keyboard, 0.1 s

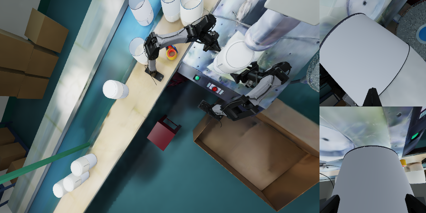R 302 834 217, -50 67 55, -79 -9 -61, 92. L 176 792 349, 75 45 -49, 62 -72 30, 0. Camera 982, -28 96 -4, 96 28 0

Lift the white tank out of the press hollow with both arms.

R> f2 s1 k1 L> a3 w1
